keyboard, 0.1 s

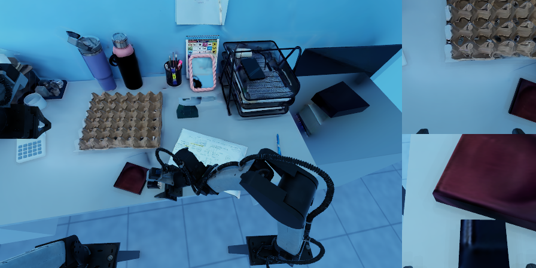R -106 692 203, -80 59 -5, -5 1 100, 75. L -371 388 251, -3 87 49, 100 1 5, 58. Camera 707, 6 84 53, 100 -7 0

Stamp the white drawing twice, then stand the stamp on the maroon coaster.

R> x42
